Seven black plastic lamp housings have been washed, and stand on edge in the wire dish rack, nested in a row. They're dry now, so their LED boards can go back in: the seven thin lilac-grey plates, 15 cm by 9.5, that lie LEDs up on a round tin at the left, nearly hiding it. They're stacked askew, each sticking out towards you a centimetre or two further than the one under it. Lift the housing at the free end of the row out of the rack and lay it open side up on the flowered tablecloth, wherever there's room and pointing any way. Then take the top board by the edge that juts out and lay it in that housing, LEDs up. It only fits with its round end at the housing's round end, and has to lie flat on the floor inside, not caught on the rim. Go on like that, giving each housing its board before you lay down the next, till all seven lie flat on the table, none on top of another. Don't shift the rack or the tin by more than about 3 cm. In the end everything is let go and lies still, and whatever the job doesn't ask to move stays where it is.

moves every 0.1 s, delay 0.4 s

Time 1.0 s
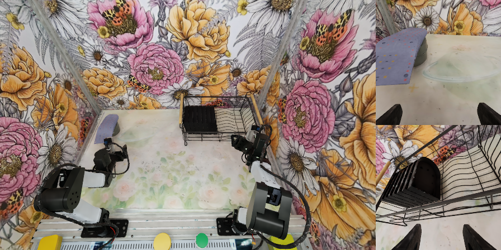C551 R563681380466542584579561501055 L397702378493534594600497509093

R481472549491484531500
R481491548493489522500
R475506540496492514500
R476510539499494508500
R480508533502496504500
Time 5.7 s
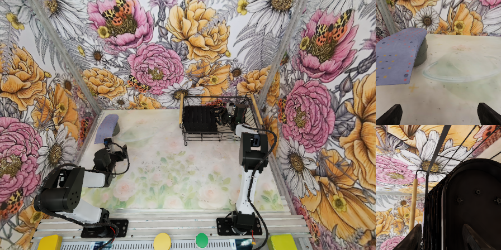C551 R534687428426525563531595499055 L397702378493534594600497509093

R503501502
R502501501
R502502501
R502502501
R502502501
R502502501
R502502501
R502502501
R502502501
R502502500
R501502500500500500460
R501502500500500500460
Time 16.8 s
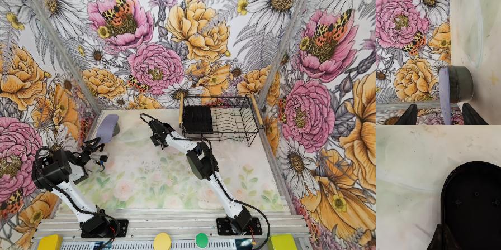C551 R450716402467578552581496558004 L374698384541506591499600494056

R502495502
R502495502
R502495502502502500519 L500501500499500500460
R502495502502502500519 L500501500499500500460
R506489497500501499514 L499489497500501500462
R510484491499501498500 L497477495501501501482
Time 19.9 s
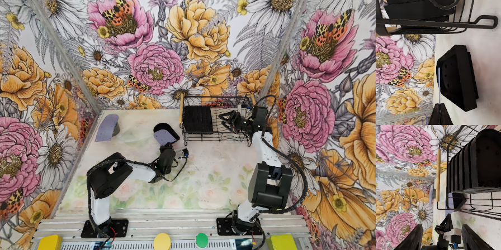C551 R545660393426528560536593500053 L470702384498527596508596473002

R484525538502500500500 L503483510505499497498
R487516527 L503484509505499497498
R494509519 L503484509505499497498
R500507513 L502484509505499497498
R501509512 L502485509504499497498
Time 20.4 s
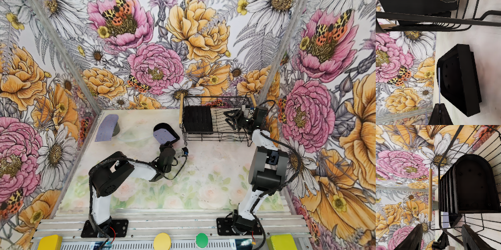C551 R547671406427525563530595497053 L470701385498526596509596474002

R501509511 L502485509504499497498
R501509511 L502485509504499497498
R500510510 L502485509504499497498
R500511510 L502485509504499497498
R500511510 L502487508504499498498
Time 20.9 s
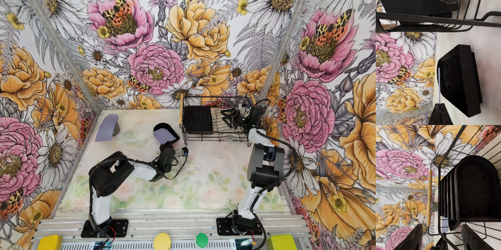C551 R545670409427524564531595500053 L470701385498526597509596474002

R500511510 L501492505503500499498
R500511510 L500496502
R500511510
R500511510
R500511508
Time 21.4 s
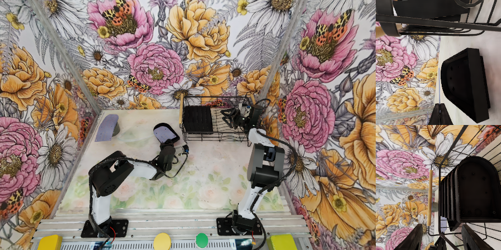C551 R545670409427524564531595500053 L471698387498523597512597477002

R499508505
R498504502
R498500501
R498500501
R498500501
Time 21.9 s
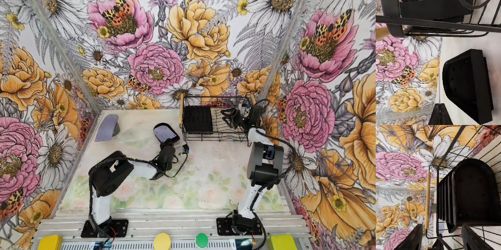C551 R546673411428525564531595498053 L471697387498522597512597478002

R498501501 L499502499
R498500501 L499502499
L499502499
R498501501 L499502499
R498501501 L499502500
R498501501 L499502499
R498501501
R495506506 L503507505
R491511512 L506512510500499499498
R484520522 L507518516
R479526530500500499500 L507518520502498498498
R476527534 L503514519503499497498
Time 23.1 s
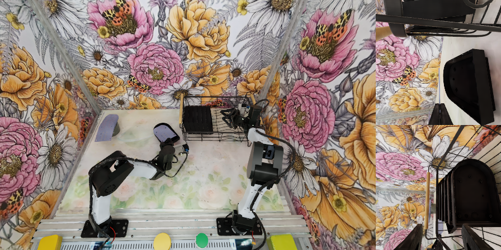C551 R545673412428524564531595499053 L471697387498522598512597479002

R475525534 L499512517503499496498
R478516529502502499500 L498507514503500497498
R481509524503503499500 L499504513503501497498
R484503517503503500500 L500500509502501497498
R486501513503502500500 L501500505
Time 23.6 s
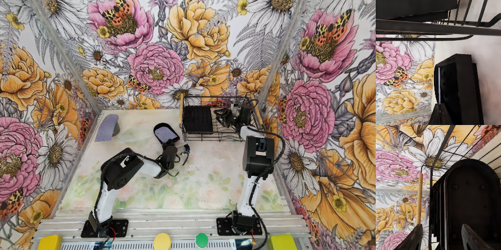C551 R536684422426526562532595498053 L471709393496523597511597477002

R492500508 L502499503
R498500505 L503499502
R502500502 L503499502
R504501502500501500500 L503499502
R504501501 L502499502
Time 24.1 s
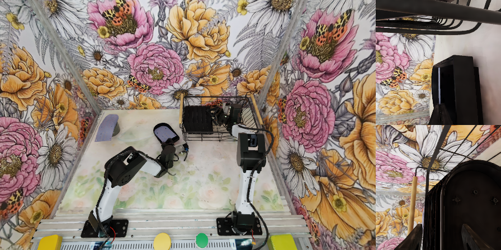C551 R527687428427525563532595500053 L470710396496521598513597480002

R503502501 L502500502
R503502501 L502500502
R503502501 L502500501
R503502501 L502500501
R503502501 L502500501
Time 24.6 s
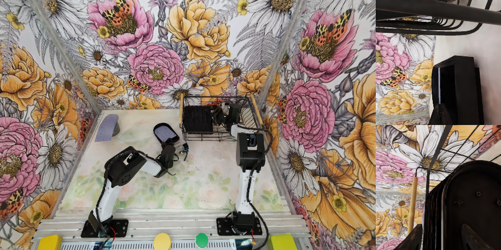C551 R527687429427525564532595500053 L470710396496521598513597480002

R503502501 L502500501
R503502501 L502500501
R503502501 L502499501
R502500501
hold
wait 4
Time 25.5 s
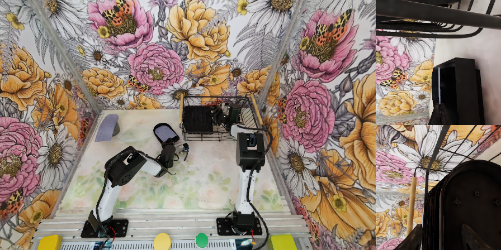C551 R527687429427525564532595500053 L470709396497521598514597480002

R500500500500501500460 L500501500500500501514
R500500500500501500460 L500501500500500501507
R500500499500500500466 L500501500500500501505
R500500499500500500486
hold
R500501498 L500502499
R499501498
